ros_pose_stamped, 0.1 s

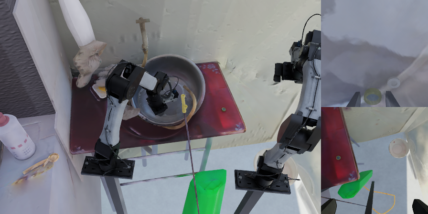R 278 -357 310, 46 1 -89, -1 -100 -2, 92. L 348 135 -45, 14 -15 -98, -82 -58 -2, 32. Camera -525 43 1087, 62 6 -78, 10 -99 0
right_pose: {position: {x: 0.2780, y: -0.3573, z: 0.3101}, orientation: {x: -0.972, y: 0.007, z: -0.235, w: 0.009}}
right_gripper: {position: 0.0922}
left_pose: {position: {x: 0.3482, y: 0.1346, z: -0.0446}, orientation: {x: 0.882, y: -0.459, z: 0.097, w: 0.037}}
left_gripper: {position: 0.0317}

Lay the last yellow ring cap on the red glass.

right_pose: {position: {x: 0.2781, y: -0.3573, z: 0.3102}, orientation: {x: -0.972, y: 0.007, z: -0.236, w: 0.009}}
left_pose: {position: {x: 0.3478, y: 0.1347, z: -0.0449}, orientation: {x: 0.882, y: -0.459, z: 0.097, w: 0.037}}
left_gripper: {position: 0.0086}
